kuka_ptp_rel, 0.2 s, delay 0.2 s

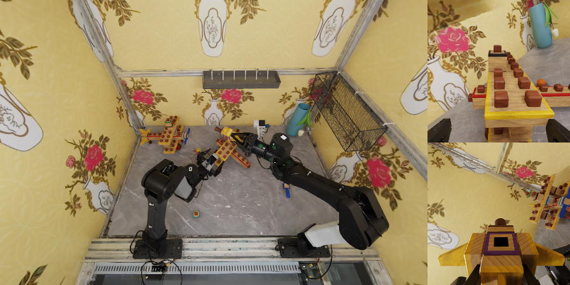R joints 28 81 52 32 -30 69, 351 -21 334, 53 85 4, 35 -18 -92, 30. L joints -29 117 33 85 10 23, 395 59 135, 78 -62 1, -57 -72 -39, 88. Camera -141 58 882, 65 1 -76, 0 -100 -2

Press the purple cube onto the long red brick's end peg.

R: GRIP(0.0)
L: PTP_REL {A1 0.24, A2 0.01, A3 0.02, A4 0.13, A5 0.16, A6 0.05}
